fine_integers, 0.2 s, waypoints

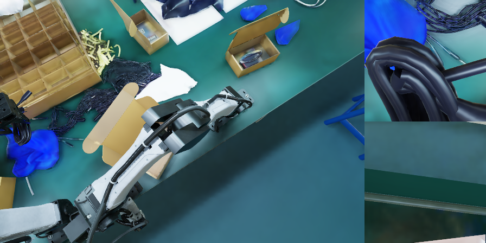R -18 146 19, 16 -2 -99, -5 100 -3, 74. L 268 254 198, 0 0 -100, -2 -100 0, 45. Camera -118 -18 703, 25 -18 -95, -59 -81 -1
-1804,14632,1910,-792,29809,-355,7411,26768,25386,19825,31367,-328,-63,4455

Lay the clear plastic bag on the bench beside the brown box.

-1804,14631,1909,-791,29809,-356,8434,26785,25384,19822,31369,-343,-52,3944
